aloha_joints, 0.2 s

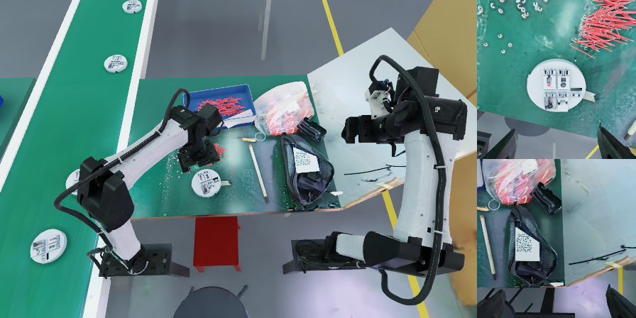R joints -13 78 99 -85 -6 -11, 274 -353 299, 45 1 -89, -1 -100 -1, 92. L joints -37 107 92 -76 1 -57, 276 101 122, -1 -1 -100, 36 -93 0, 73. Camera -82 -19 855, 46 0 -89, -3 -100 -1
[-0.642, 1.860, 1.608, -1.326, 0.017, -1.002, 0.79, -0.230, 1.366, 1.728, -1.491, -0.105, -0.189, 1.00]

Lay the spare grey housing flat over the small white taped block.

[-0.642, 1.870, 1.616, -1.332, 0.017, -1.002, 0.80, -0.230, 1.366, 1.728, -1.491, -0.105, -0.189, 1.00]
